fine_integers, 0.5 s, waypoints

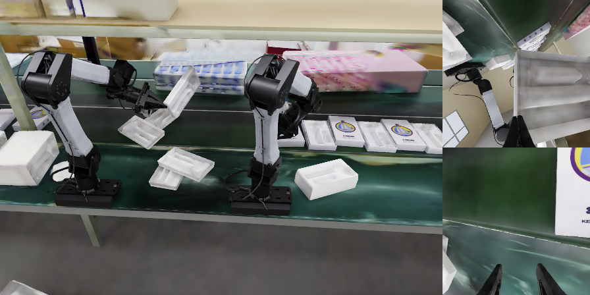R 242 -332 80, 34 42 -84, 9 -91 -41, 40. L 252 65 186, 1 -94 -35, 86 -17 48, 2. Camera -703 -198 710, 80 5 -59, 6 -100 0
24226,-33155,8002,-26587,-176,-4902,3996,25233,6535,18598,17283,9834,-6757,205

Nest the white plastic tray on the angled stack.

30455,-16516,15069,-20421,-71,-8967,5002,25250,6544,18574,17281,9831,-6761,0
